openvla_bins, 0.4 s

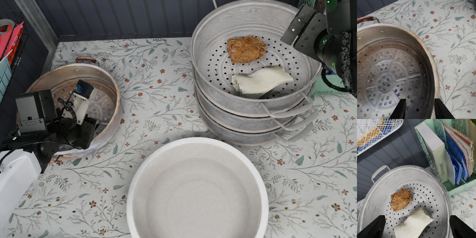R 258 -160 584, 10 -44 89, 90 42 10, 86. L -223 4 790, 27 -22 94, 90 40 -16, 39. Camera 793, -10 -48 -87

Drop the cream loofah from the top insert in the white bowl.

90 132 160 94 129 166 234 128 133 125 115 128 140 104
